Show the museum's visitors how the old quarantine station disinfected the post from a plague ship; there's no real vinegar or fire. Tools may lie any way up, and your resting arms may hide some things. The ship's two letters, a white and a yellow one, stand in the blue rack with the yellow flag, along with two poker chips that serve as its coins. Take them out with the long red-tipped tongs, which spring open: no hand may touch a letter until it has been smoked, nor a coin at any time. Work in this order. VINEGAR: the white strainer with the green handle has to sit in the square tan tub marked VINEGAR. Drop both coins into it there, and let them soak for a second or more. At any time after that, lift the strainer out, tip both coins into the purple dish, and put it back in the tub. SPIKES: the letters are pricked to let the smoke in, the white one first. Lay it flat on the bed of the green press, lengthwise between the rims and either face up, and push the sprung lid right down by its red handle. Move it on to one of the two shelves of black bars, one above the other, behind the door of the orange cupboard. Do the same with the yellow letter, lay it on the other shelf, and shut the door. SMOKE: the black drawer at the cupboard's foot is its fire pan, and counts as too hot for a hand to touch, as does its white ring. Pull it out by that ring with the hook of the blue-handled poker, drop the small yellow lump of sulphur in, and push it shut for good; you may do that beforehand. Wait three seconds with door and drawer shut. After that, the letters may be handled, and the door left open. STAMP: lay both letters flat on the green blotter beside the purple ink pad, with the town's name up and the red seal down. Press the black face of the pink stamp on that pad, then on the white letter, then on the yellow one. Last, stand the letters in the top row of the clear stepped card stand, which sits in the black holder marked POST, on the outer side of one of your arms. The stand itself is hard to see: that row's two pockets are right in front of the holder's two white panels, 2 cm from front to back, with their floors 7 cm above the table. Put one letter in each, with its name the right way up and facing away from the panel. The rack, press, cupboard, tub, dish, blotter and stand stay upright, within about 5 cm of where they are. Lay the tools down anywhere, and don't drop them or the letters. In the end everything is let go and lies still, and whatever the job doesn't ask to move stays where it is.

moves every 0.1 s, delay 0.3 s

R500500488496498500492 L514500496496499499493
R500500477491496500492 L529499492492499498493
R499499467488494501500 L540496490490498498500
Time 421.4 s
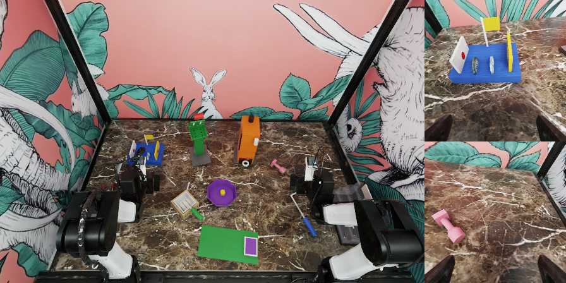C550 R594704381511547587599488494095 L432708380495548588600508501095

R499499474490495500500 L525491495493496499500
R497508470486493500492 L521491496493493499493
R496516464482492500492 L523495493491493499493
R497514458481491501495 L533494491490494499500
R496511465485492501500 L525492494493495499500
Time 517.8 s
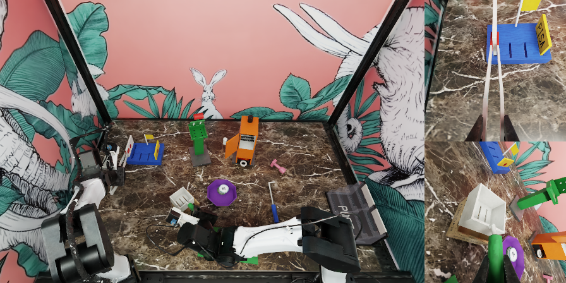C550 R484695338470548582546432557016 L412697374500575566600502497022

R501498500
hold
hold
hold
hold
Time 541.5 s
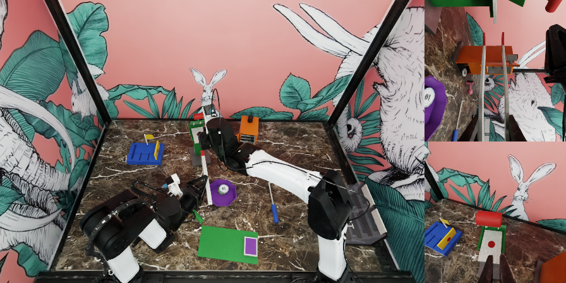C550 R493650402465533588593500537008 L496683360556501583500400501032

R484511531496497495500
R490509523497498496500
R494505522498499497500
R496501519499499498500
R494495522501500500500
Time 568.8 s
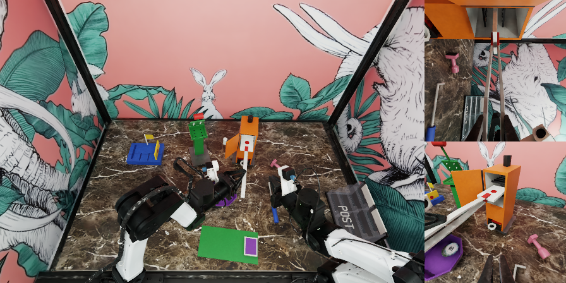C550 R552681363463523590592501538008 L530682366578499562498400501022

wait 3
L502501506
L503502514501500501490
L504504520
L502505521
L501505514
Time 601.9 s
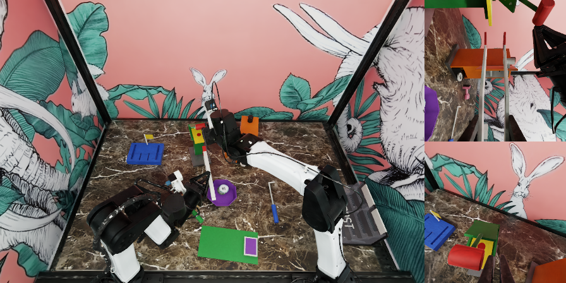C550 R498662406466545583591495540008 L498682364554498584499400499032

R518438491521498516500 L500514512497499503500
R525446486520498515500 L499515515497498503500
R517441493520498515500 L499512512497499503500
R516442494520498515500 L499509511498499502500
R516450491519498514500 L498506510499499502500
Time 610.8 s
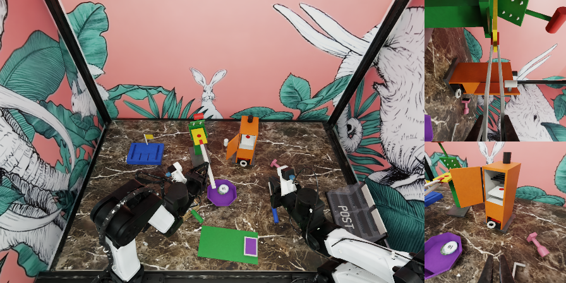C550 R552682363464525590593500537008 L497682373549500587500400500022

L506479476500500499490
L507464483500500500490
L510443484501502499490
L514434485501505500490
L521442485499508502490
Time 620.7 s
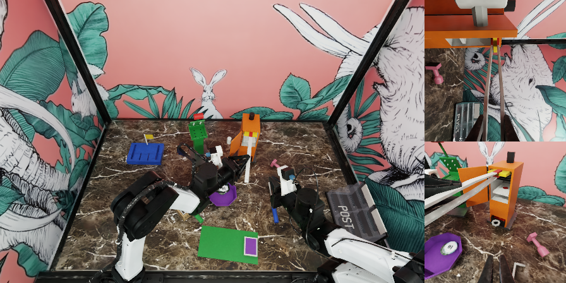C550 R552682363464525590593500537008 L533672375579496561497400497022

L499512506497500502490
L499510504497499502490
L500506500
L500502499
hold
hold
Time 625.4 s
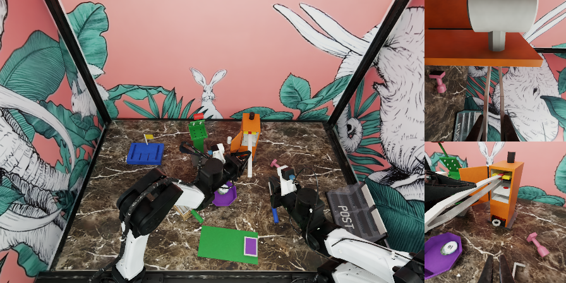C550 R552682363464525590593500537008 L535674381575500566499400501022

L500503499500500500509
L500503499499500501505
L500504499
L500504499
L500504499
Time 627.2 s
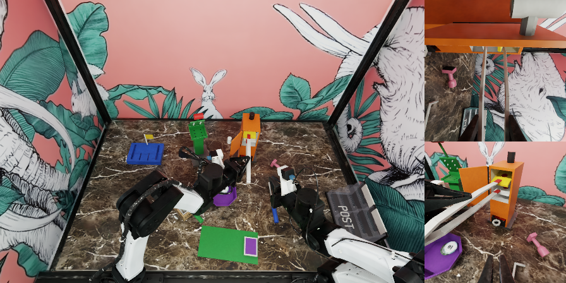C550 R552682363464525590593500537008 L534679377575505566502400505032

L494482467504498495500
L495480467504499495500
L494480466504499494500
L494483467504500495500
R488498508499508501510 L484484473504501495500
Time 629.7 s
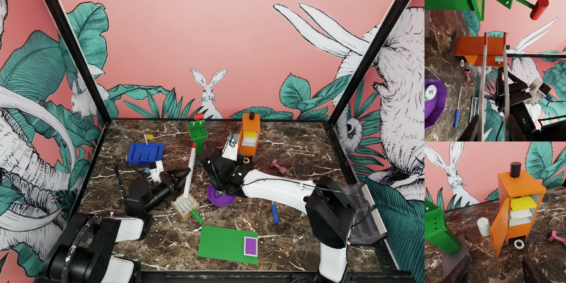C550 R517673387523536591596509472062 L481675362574501567499400503032

R507506494496508491500 L493499497501503500500
R507506493497507490500 L494499498
R506505494497507491500 L493499499
R506505494497506490500 L493499500
R506504494497506490500 L493498501
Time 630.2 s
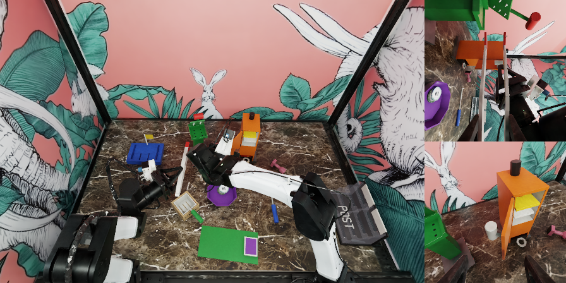C550 R514673389531539587593509463064 L475675363574501567499400502032

R508504493498505490500 L496498501
R509504493498504490500 L498497501
R510504492499503490500 L500496501
R509503493499503491500 L501495501
R508502493499503491500 L501495501
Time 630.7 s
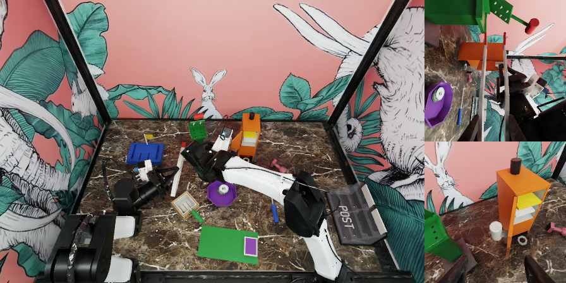C550 R513674390535540585591508459064 L471676363575501566499400503032

R508502493499502491500 L500495501
R507503494499502492500 L500496501
R506502495499501493500 L500497501
R505503497499501495500 L500498501
R503502499
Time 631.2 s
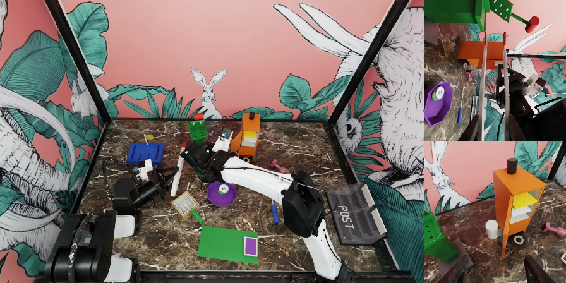C550 R514674389537539584590505458064 L472675363575501566499400503032

hold
hold
hold
hold
R503502513500499501500
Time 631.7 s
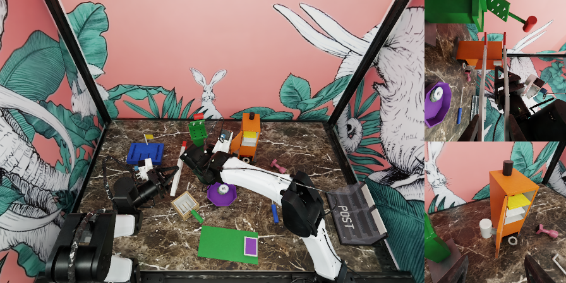C550 R515674388540538583590500457064 L472674363576500565499400501032

R508504526
R511503534500497502500
R515503538499496501500
R515498524499489502500
R513489509501482504500
R509482500502475505500
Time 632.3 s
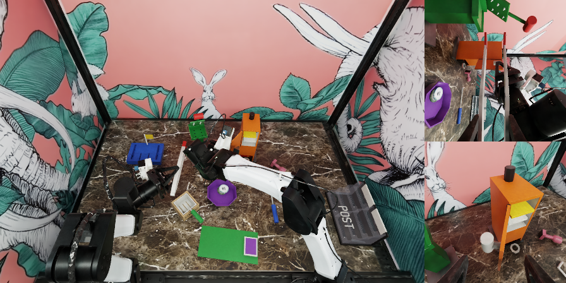C550 R519675396541536584590500456064 L472674363576500565499400501032

R501468502506470509500
R495465505507468510500
R495471506507467508500
R494474506507466506500
R493475504507465506500
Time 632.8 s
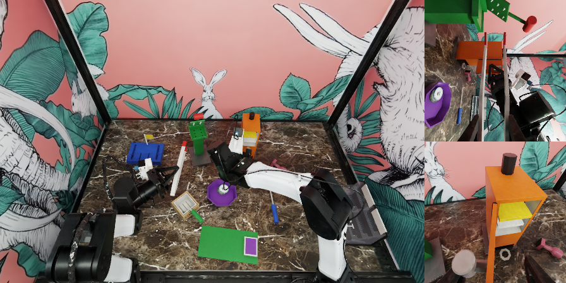C550 R528678395523540589597496477064 L472674363576500565499400501032

R495474503507466506500
R496474502507467505500
R502473501508472505500
R508473499508477505500
R514473500509483505500
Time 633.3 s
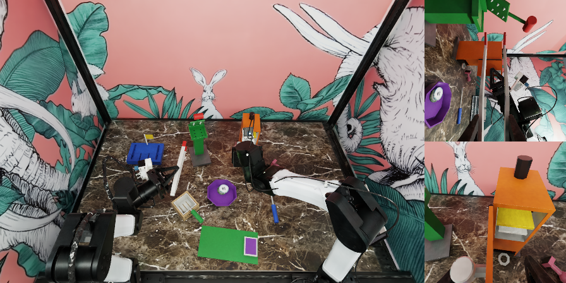C550 R531679396496542591600497506064 L472674363576500565499400501032

R518473503509487505500
R517473511509490505500
R515474518509492505500
R507475522508492505500
R500477525508493504500
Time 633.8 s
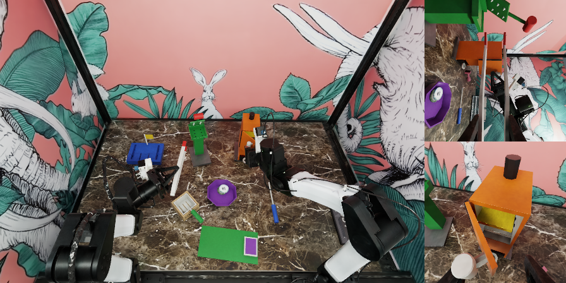C550 R541679397482543588598498521064 L472674363576500565499400501032

R495477524508493504500
R494477521508493504500
R494476517508494504500
R495475516508494504500
R494475513508494504500
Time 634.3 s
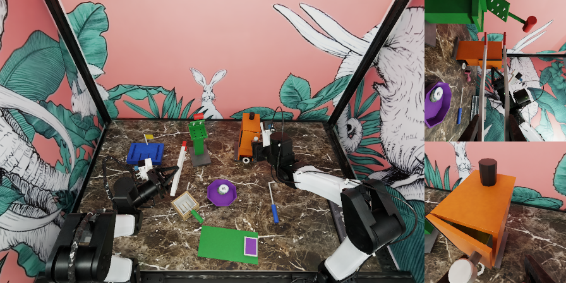C550 R547679404480543588597499522064 L472674363576500565499400501032

R494476510508494504500
R493476508508495504500
R493476507508495503500
R494474497509495504500
R496472487509496504500
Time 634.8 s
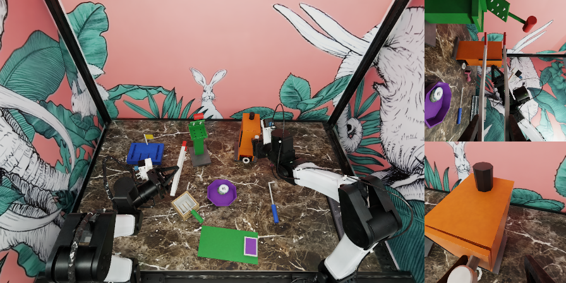C550 R547679406480543588597499523064 L472674363576500565499400501032

R497473480509497504500
R498476476508498504500
R489477482507498504500
R482481488506498504500
R482484492505498504500
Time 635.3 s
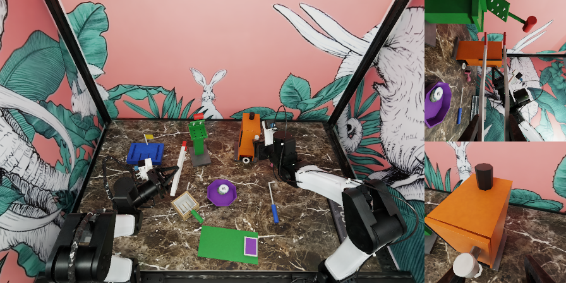C550 R548678403479542588597499524064 L472674363576500565499400501032

R485486495505499504500
R487487498504499504500
R487487500504499504500
R486488501504499504500
R489488502504499504500
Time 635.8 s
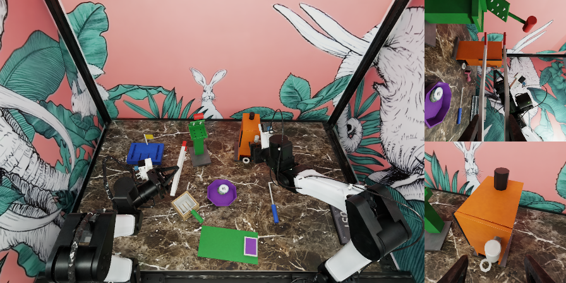C550 R543676399478540589597499525064 L472674363576500565499400501032

R490488505504498503500
R490488507503498503500
R489489509503498503500
R490489506503498503500
R492490503503498503500
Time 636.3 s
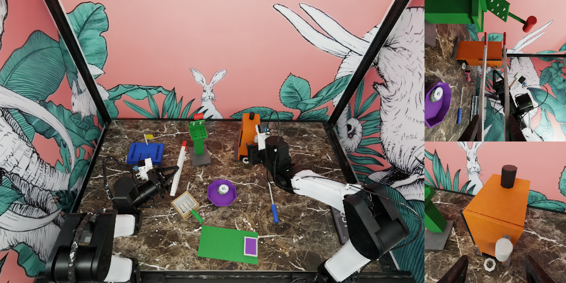C550 R541677399478540589597499525064 L472674363576500565499400501032

R493489501503498503500
R494489501503498503500
R493489501503498503500
R493489501503498503500
R494489502503499503500
R495490502503499503500
R497491501502499502500
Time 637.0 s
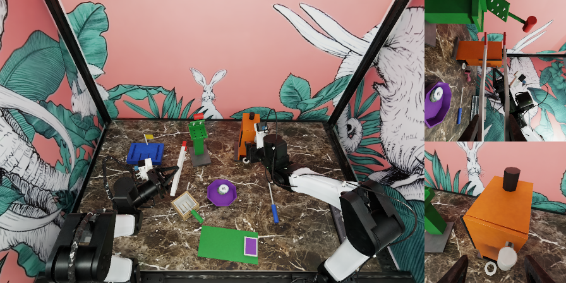C550 R540677400478540589597499525064 L472674363576500565499400501032

R498494501
R498495500
R499496500
R499497500
R499497500
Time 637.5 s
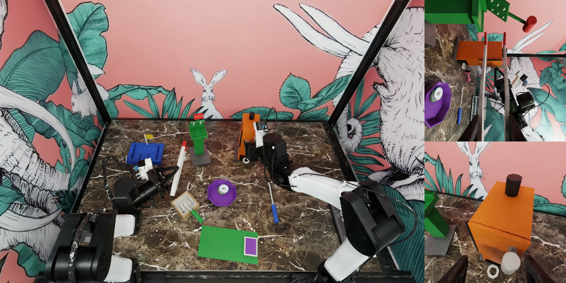C550 R539675401477539589597500525064 L472674363576500565499400501032

R500498500
R500498500
hold
hold
hold
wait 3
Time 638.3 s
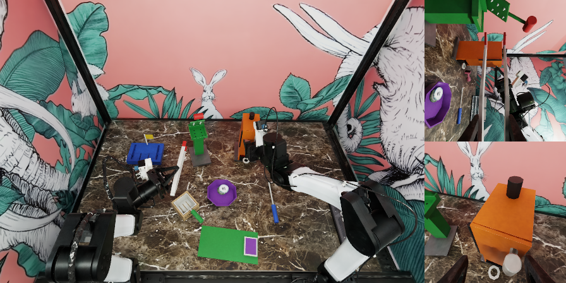C550 R538675401476538589597500526064 L472674363576500565499400501032

hold
hold
hold
hold
hold
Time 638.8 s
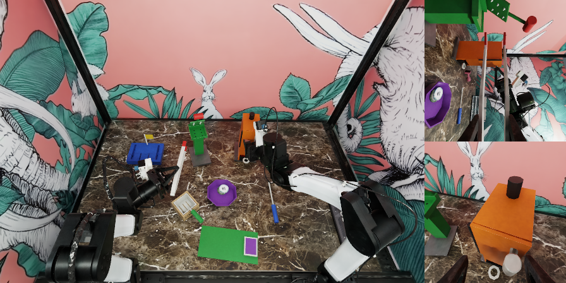C550 R538675401476538589597500526064 L472674363576500565499400501032

hold
hold
hold
hold
hold
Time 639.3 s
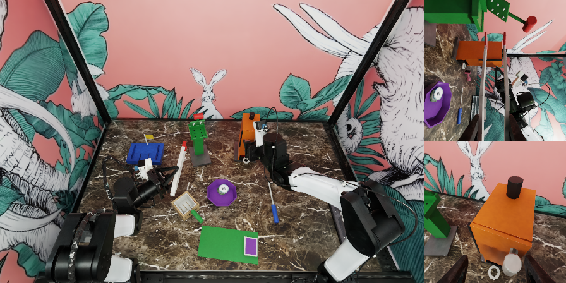C550 R538675401476538589597500526064 L472674363576500565499400501032

hold
hold
hold
hold
hold
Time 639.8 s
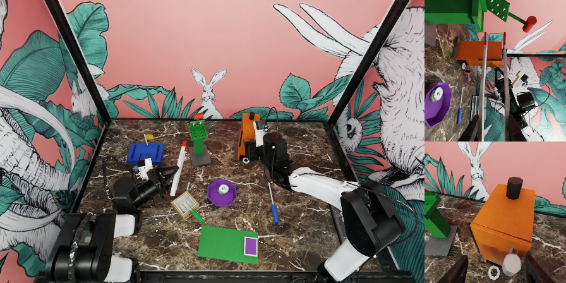C550 R538674401476538589597500526064 L472674363576500565499400501032

hold
hold
hold
hold
hold
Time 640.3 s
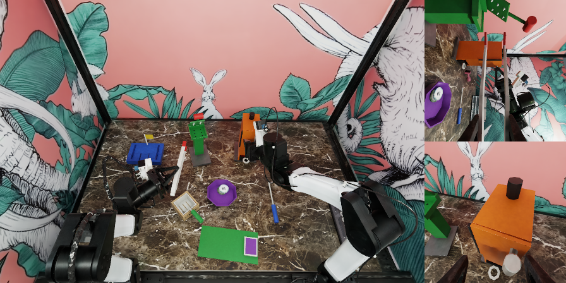C550 R538674401476538589597500526064 L472674363576500565499400501032

hold
hold
hold
hold
hold
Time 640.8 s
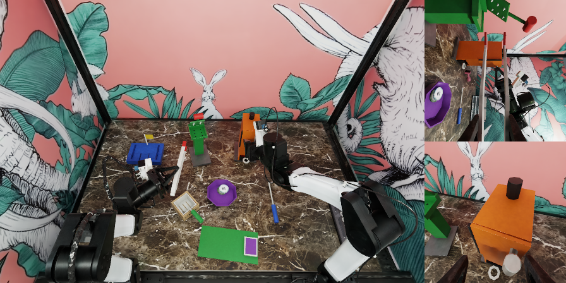C550 R538674401476538589597500526064 L472674363576500565499400501032

hold
hold
hold
R496499497501500500500
R491497494
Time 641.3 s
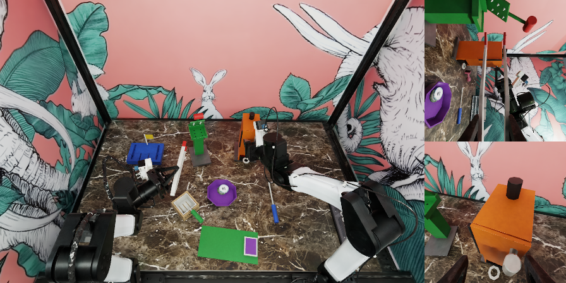C550 R538674401476538589597500526064 L472674363576500565499400501032

R490497487501501501500
R492498483
R492500481
R492506480
R492512482
R492515483497501499500
R496516480497501499500
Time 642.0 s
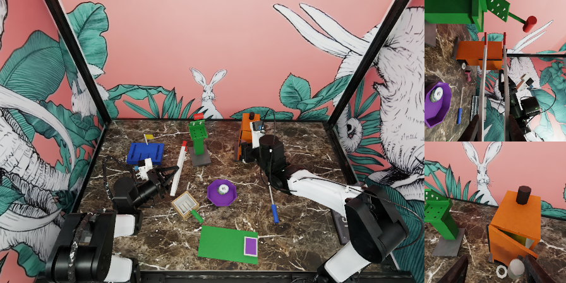C550 R533670397475535590596501527064 L472674363576500565499400501032

R501517476496500499500
R514515480497500498500
R524513487
R529514502
R530515514498501498500
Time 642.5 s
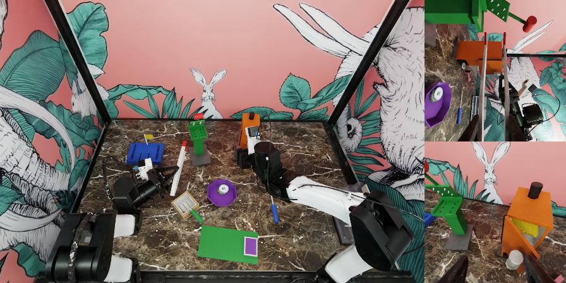C550 R529669390473534590596501529064 L472674363576500565499400501032

R517518527497501498500
R503519533497500497500
R483520522496500497500
R473517508496501498500
R470515492496504498500
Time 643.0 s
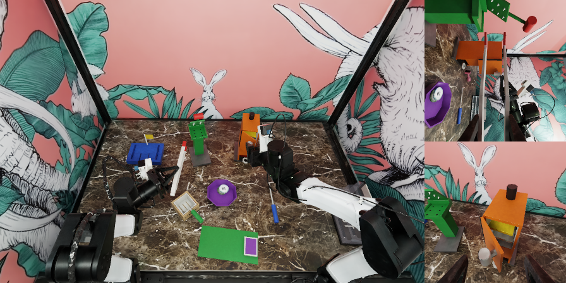C550 R539669395476534591597502525064 L472674363576500565499400501032

R472516487496508498500
R482520493495516498500
R490523498494522498500
R496523504494527497500
R501523504494530497500
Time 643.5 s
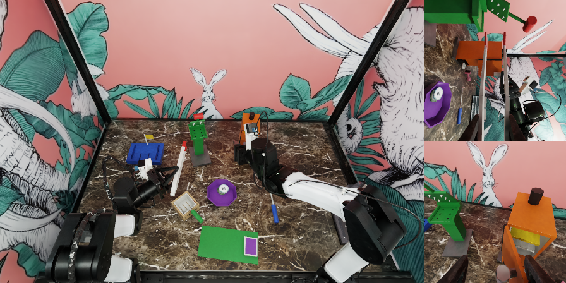C550 R525669393477533591597502524064 L472674363576500565499400501032

R503523504494531496500
R506524504495531496500
R507524504495531495500
R507524504495531495500
R506524504495529494500
